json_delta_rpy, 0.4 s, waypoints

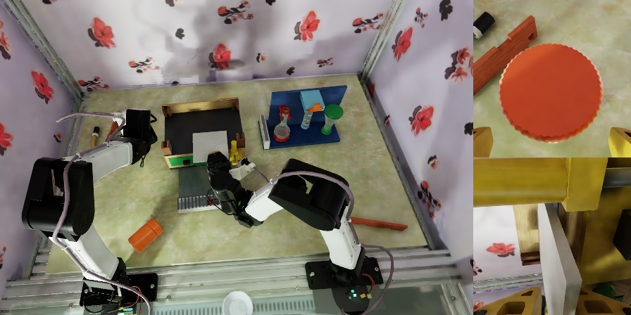R 348 34 95, 96 25 -16, -16 -4 -99, 15. L 452 298 85, 66 39 -64, 50 -87 -1, 73. Camera -117 -19 841, 52 -2 -85, -7 -100 -2

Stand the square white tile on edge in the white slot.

{"right": {"position": {"x": 4.4, "y": 5.6, "z": 11.6}, "rotation": {"roll": 0.4, "pitch": -0.2, "yaw": 1.0}}, "left": {"position": {"x": 0.1, "y": 0.3, "z": 0.2}, "rotation": {"roll": 0.1, "pitch": -0.1, "yaw": 0.1}, "grip": 0.79}}
